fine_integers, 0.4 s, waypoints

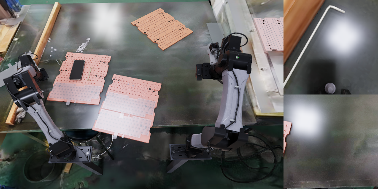R 273 -358 307, 47 -1 -88, -1 -100 0, 92. L 479 580 14, 44 25 -86, 50 -87 0, 25. Camera -194 -45 932, 51 -2 -86, -2 -100 1
27328,-35776,30659,30444,-193,7522,9200,47894,58034,1437,-28071,-7488,-7671,2492

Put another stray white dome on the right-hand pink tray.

27326,-35752,30676,30448,-190,7533,9200,48288,58417,941,-27942,-7472,-7926,2462
